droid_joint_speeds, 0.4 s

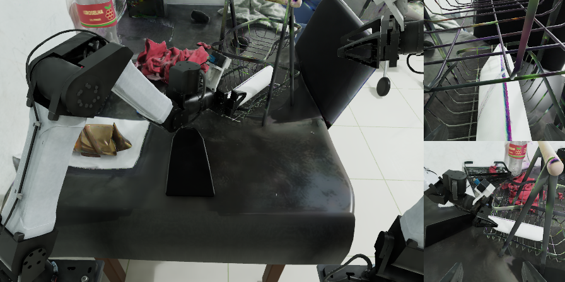R joints -19 101 95 -75 -71 -81, 374 -269 289, 35 88 -33, 93 -38 0, 55. L joints -33 129 71 46 10 2, 486 -47 102, 70 -68 -20, -69 -72 0, 87. Camera -184 -3 560, 71 1 -70, 2 -100 1

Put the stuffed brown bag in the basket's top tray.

[0.00, 0.00, 0.00, 0.00, 0.00, 0.00, 0.41, 0.08, -0.49, -0.48, -0.19, 0.17, 0.08, 0.07]
